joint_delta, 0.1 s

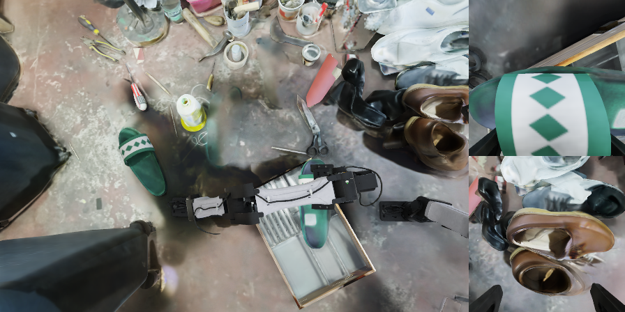R joints -12 77 100 -84 -5 -12, 281 -421 314, 47 1 -88, 2 -100 0, 92. L joints -79 127 120 -83 0 11, 82 -44 117, 0 1 -100, -100 0 0, 91. Camera 71 157 1011, 12 9 -99, 1 -100 -9

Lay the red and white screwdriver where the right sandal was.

L501492516484502501501
